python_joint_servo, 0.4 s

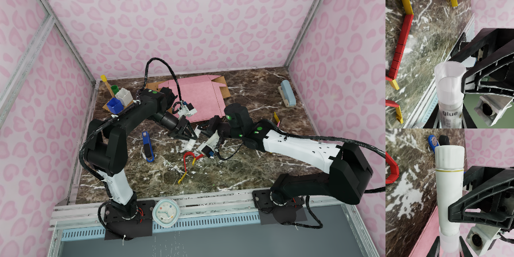R joints 43 71 43 -3 -15 -100, 250 -12 179, 42 76 -50, 24 44 87, 23. L joints -27 103 81 -71 59 5, 217 25 174, -43 -75 -50, -25 -44 86, 23. Camera -164 39 869, 52 -2 -85, -8 -100 -3
right.servo_j([0.746, 1.235, 0.749, -0.061, -0.268, -1.749])
right.gripper.move(0.023)
left.servo_j([-0.475, 1.804, 1.406, -1.238, 1.037, 0.080])
left.gripper.move(0.023)

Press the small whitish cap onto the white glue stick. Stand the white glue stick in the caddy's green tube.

right.servo_j([0.813, 1.218, 0.738, -0.070, -0.244, -1.699])
right.gripper.move(0.000)
left.servo_j([-0.469, 1.811, 1.419, -1.204, 1.040, 0.092])
left.gripper.move(0.000)
